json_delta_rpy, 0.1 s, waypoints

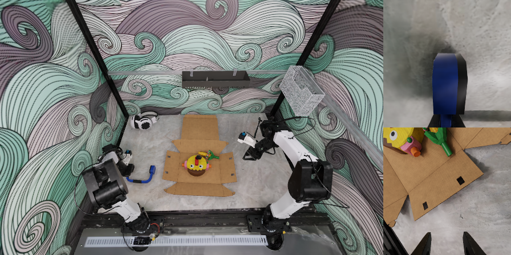R 299 -232 140, 3 46 -89, 76 -58 -27, 36. L 253 440 26, 12 -2 -99, -7 -100 1, 10. Camera -128 62 890, 65 0 -76, -1 -100 -1

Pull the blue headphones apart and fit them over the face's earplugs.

{"right": {"position": {"x": 0.1, "y": 2.9, "z": 0.4}, "rotation": {"roll": -5.7, "pitch": 18.8, "yaw": -40.2}}, "left": {"rotation": {"roll": -0.2, "pitch": 0.2, "yaw": 0.1}, "grip": 0.00}}
